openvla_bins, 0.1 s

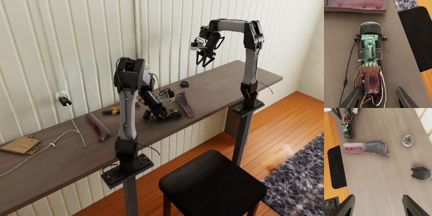R 229 -260 1517, -45 88 14, -35 -32 88, 72. L 6 38 1346, 52 64 57, 34 46 -82, 52. Camera 803, 0 -84 -54

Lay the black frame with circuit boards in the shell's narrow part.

128 128 128 128 128 128 198 128 129 128 128 128 128 145
